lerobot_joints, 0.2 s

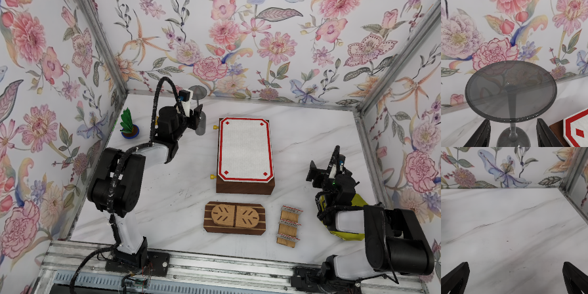R joints -2 89 16 56 2 0, 375 -322 95, 95 -7 -30, -7 -100 3, 94. L joints -11 107 58 41 9 0, 528 183 201, 94 -32 -13, -32 -95 0, 47. Camera -101 41 899, 54 4 -84, 9 -100 2
{"right_j1.pos": -2.4, "right_j2.pos": 89.3, "right_j3.pos": 15.7, "right_j4.pos": 56.3, "right_j5.pos": 2.1, "right_j6.pos": -0.3, "right_grip.pos": 100, "left_j1.pos": -10.6, "left_j2.pos": 106.8, "left_j3.pos": 58.1, "left_j4.pos": 40.7, "left_j5.pos": 9.0, "left_j6.pos": 0.5, "left_grip.pos": 50}

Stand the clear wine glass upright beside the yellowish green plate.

{"right_j1.pos": -2.4, "right_j2.pos": 89.3, "right_j3.pos": 15.7, "right_j4.pos": 56.3, "right_j5.pos": 2.1, "right_j6.pos": -0.3, "right_grip.pos": 100, "left_j1.pos": -11.2, "left_j2.pos": 111.4, "left_j3.pos": 63.6, "left_j4.pos": 39.6, "left_j5.pos": 7.9, "left_j6.pos": 0.4, "left_grip.pos": 49}
